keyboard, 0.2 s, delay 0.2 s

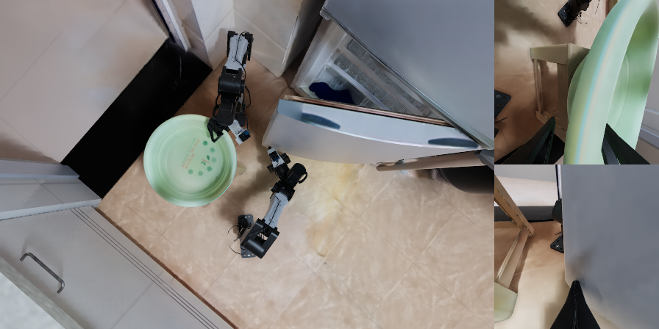R 109 1397 135, -43 35 83, 87 -9 48, 0. L -102 1218 169, -27 76 -59, -56 -63 -54, 59. Camera 1529, 1 100 5, 100 -1 0

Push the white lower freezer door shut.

R> d8 f1 w28 i3 e4 l2
